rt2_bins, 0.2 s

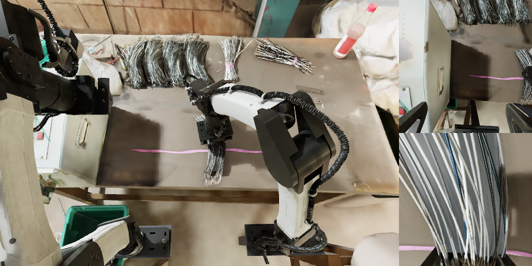R 300 -29 19, -6 -5 -100, 16 -99 4, 51. L 268 260 315, 46 1 -89, 1 -100 -1, 94. Camera -4 25 715, 43 -1 -90, -1 -100 0

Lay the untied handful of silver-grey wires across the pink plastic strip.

0 128 128 128 128 129 128 226 128 128 128 128 128 128 0
